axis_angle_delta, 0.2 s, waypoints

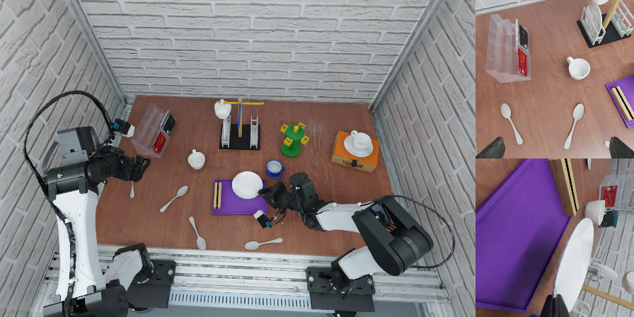R 261 -64 73, 45 73 -52, 27 44 86, 4. L 251 312 290, 68 -21 -70, -30 -95 -1, 84. Camera -150 -5 932, 54 3 -84, 4 -100 -1

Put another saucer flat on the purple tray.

right position: -1.0 0.7 -0.7; rotation: 0.34 -0.26 0.90 3.3; gripper: 0.0
left position: 0.0 0.0 0.0; rotation: 0.54 -0.78 0.31 0.5; gripper: 8.5
